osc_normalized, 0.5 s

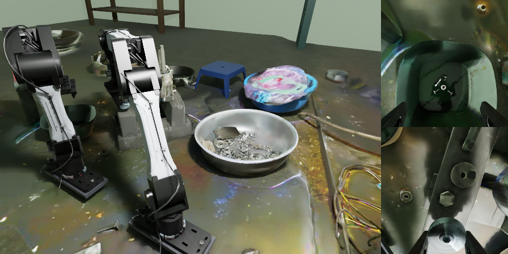R 255 202 181, 13 18 -97, 92 -39 5, 42. L 172 466 176, 34 44 -83, 80 -59 1, 88. Camera -295 -432 565, 73 45 -52, 53 -85 0

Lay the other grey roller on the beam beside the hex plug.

[0.000, -0.001, -0.003, 0.005, -0.006, 0.000, 0.22, 0.000, 0.000, 0.000, 0.000, 0.000, 0.000, -0.84]
